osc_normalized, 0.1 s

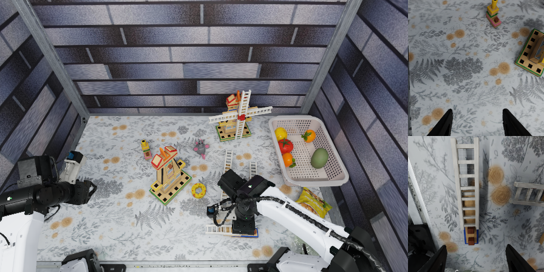R 143 -180 96, 2 3 -100, 100 -6 2, 66. L 218 323 210, 57 -10 -81, -17 -98 -1, 57. Camera -120 -59 874, 64 0 -77, 0 -100 0

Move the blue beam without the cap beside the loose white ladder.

[0.001, -0.001, -0.002, 0.000, 0.000, 0.000, -0.41, -0.002, -0.001, 0.003, 0.000, 0.000, 0.000, -0.23]
